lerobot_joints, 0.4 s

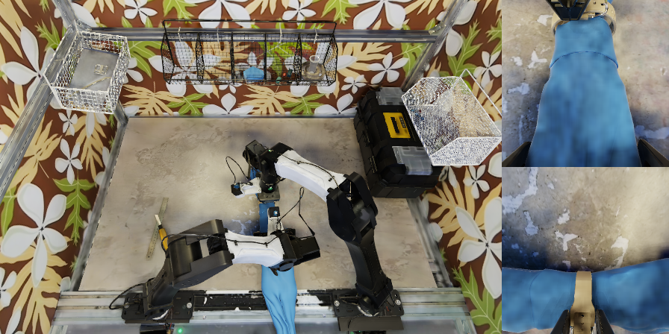R joints 40 126 104 -65 -3 -55, 323 -14 63, -2 7 -100, 99 10 -1, 20. L joints -74 117 72 -37 -42 -77, 211 -34 31, 67 8 -74, 10 -100 -2, 83. Camera -118 50 943, 54 -2 -84, -1 -100 1
{"right_j1.pos": 40.2, "right_j2.pos": 125.6, "right_j3.pos": 103.7, "right_j4.pos": -65.4, "right_j5.pos": -3.4, "right_j6.pos": -55.1, "right_grip.pos": 21, "left_j1.pos": -74.2, "left_j2.pos": 117.3, "left_j3.pos": 71.8, "left_j4.pos": -37.3, "left_j5.pos": -42.3, "left_j6.pos": -77.4, "left_grip.pos": 89}

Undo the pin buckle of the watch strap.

{"right_j1.pos": 39.5, "right_j2.pos": 124.5, "right_j3.pos": 100.9, "right_j4.pos": -63.5, "right_j5.pos": -3.0, "right_j6.pos": -55.8, "right_grip.pos": 23, "left_j1.pos": -74.2, "left_j2.pos": 117.3, "left_j3.pos": 71.8, "left_j4.pos": -37.3, "left_j5.pos": -42.3, "left_j6.pos": -77.4, "left_grip.pos": 46}
